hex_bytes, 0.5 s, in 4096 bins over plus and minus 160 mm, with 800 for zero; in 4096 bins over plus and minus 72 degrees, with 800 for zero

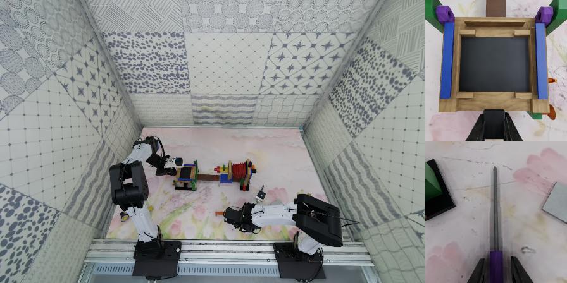R 209 879 275, 35 73 58, 86 1 -52, 27. L -209 824 445, 51 86 -2, -4 0 -100, 20. Camera 906, 0 78 62, 100 0 0

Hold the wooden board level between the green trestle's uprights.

78A7D783980B7F9808B0A8158048077FA801808FFB
